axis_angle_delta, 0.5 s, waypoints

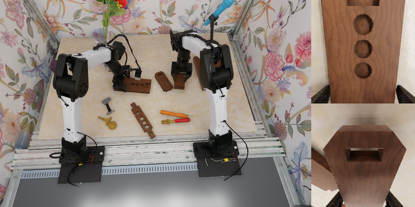R 368 -174 55, -19 3 -98, -15 -99 -1, 56. L 378 115 23, -4 -25 -97, -99 16 0, 94. Camera -191 -34 829, 47 -1 -88, -4 -100 -1

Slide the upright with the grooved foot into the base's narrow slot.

right position: 0.0 0.0 0.8; rotation: 0.32 -0.95 0.05 0.9; gripper: 1.5
left position: 0.1 0.0 0.0; rotation: 0.19 0.13 0.97 0.2; gripper: 9.0
